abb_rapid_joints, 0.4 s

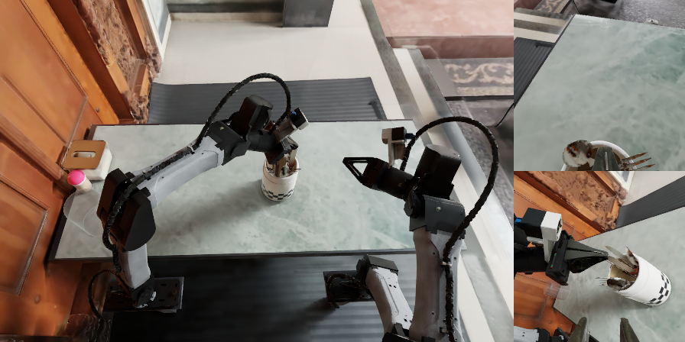R joints -16 43 53 -44 -54 20, 231 -235 307, 69 65 -34, 26 -65 -72, 26. L joints -45 108 96 -25 23 17, 330 -117 242, 24 -79 -56, -96 -28 -1, 2. Camera -132 10 892, 51 -3 -86, -4 -100 1
T_ROB_R: MoveAbsJ [-15.6,43.4,52.8,-44.2,-53.7,20.4], vmax, fine, tool0;
T_ROB_R: g_MoveTo 25.8;
T_ROB_L: MoveAbsJ [-45.5,108.3,95.7,-25.0,22.8,17.3], vmax, fine, tool0;
T_ROB_L: g_MoveTo 1.7;

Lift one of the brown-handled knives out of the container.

T_ROB_R: g_MoveTo 26.2;
T_ROB_L: MoveAbsJ [-44.4,108.1,108.5,-37.0,22.6,13.9], vmax, fine, tool0;
T_ROB_L: g_MoveTo 0.0;
